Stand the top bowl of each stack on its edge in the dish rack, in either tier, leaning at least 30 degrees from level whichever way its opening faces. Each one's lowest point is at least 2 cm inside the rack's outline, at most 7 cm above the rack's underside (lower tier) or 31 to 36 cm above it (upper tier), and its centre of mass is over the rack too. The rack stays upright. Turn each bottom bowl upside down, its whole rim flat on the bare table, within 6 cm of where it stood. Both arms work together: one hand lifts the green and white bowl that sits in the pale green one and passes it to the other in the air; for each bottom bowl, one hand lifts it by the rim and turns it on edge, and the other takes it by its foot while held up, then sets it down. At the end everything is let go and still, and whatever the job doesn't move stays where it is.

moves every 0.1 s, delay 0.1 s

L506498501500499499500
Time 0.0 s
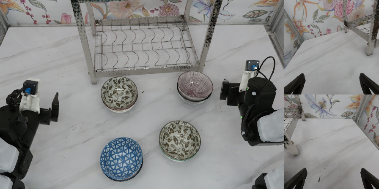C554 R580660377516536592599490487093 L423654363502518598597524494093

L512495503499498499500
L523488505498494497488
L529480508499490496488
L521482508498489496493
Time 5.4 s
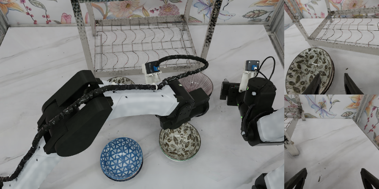C554 R580660377516536592599490487093 L497655368455539580589518541041

L497510510496500494500
L498507508497500494500
L498505508498499494500
L499503508498499493500
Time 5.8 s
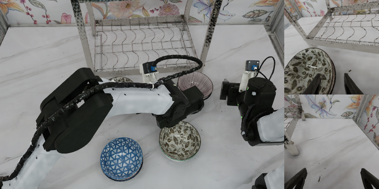C554 R580660377516536592599490487093 L494659370455541579589521540041

L498503508498499493500
L498503506498499494500
L498502506498499494500
L499501506499499494500
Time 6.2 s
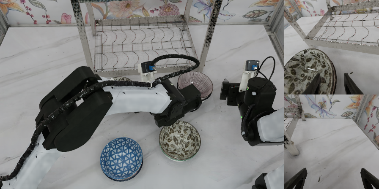C554 R580660377516536592599490487093 L493660371454541579589521540041

L499501505498499494500
L500501504499499493500
L500500504499499493500
L501500503499499493500
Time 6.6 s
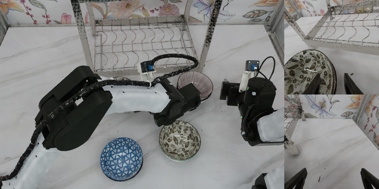C554 R580660377516536592599490487093 L493660372454541579589522540041

L501499503499499493500
L501499503499499493500
L501499503499499493500
L501499502499500495500
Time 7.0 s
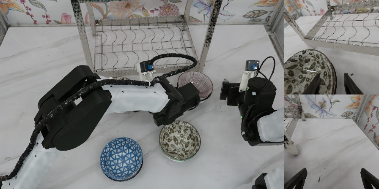C554 R580660377516536592599490487093 L493661372454542579589520541041

L502499501499500496500
L502499500
L502499499
L501498499
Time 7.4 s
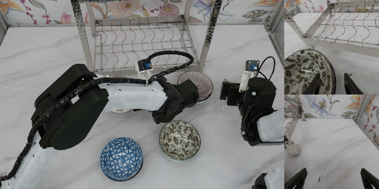C554 R580660377516536592599490487093 L493661373456545578590517541041

hold
hold
hold
hold
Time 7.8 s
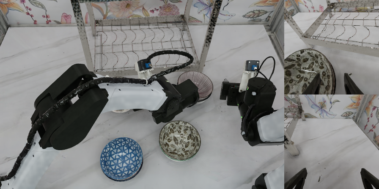C554 R580660377516536592599490487093 L493661373456545578590517541041

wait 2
L500499500501500501460
L500499500501500501460
L500500500501500501482
L500503500500500500494
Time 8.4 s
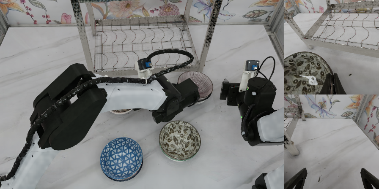C554 R580660377516536592599490487093 L493660373456545578590517541007

L500502501500500501494
L500502501500500501494
L500502500
L500502500
L500502500
L500502500
L500502501
L500502501
L500502500
L500502500
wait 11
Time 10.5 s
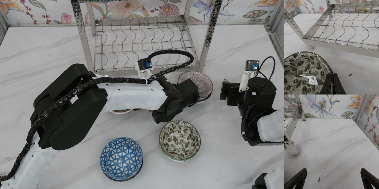C554 R580660377516536592599490487093 L493660373456544578590517541007

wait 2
L501497500
L501493500
L501480500
L501467500
L502452502501500496494
L503441502502501492494
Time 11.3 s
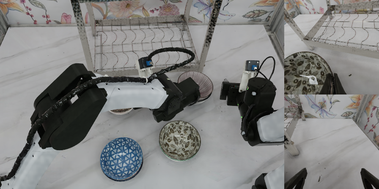C554 R580660377516536592599490487093 L493658373456544578590518541007

L505438504503502486494
L507432506505504481494
L511435510507504477494
L514442514508505474494
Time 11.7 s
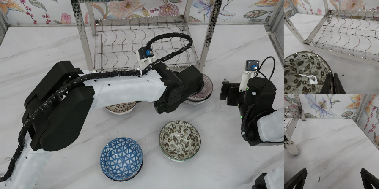C554 R580660377516536592599490487093 L496648374462548579592507539007

L516455516508505473494
L517464516508505472494
L518468516508505471494
L520467516509506470494
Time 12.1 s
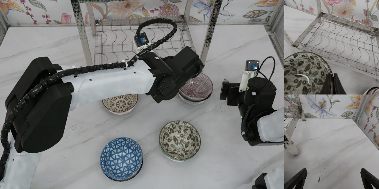C554 R580660377516536592599490487093 L501642378476551582592485537007

L521463517510506468494
L522459518511506467494
L523455520512506466494
L524454520513506465494
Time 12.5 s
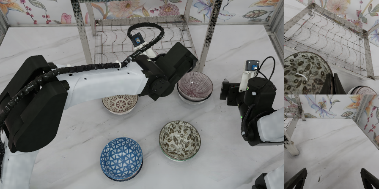C554 R580660377516536592599490487093 L506643382490552585587464533007

L524452521513507463494
L524449523514507462494
L525444526514507461494
L525439529515507461494
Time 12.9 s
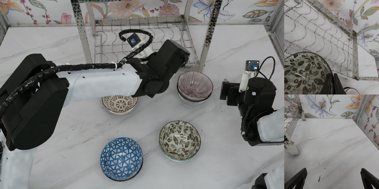C554 R580660377516536592599490487093 L510644387504550587578444528007

L525438534516508459494
L522442539516509459494
L519449542515509460493
L520458541514510463493
